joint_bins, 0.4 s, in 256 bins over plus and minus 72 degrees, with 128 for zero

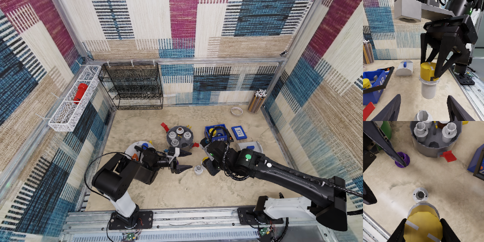R joints 57 70 61 -47 10 17, 201 -62 183, 44 35 -83, 59 -80 -3, 42. L joints -28 97 22 81 63 -4, 218 22 172, -1 -100 5, -100 1 -2, 63. Camera -113 60 882, 63 -1 -78, -3 -100 -1

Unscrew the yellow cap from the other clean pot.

129 142 151 114 131 135 74 126 129 129 127 126 129 175
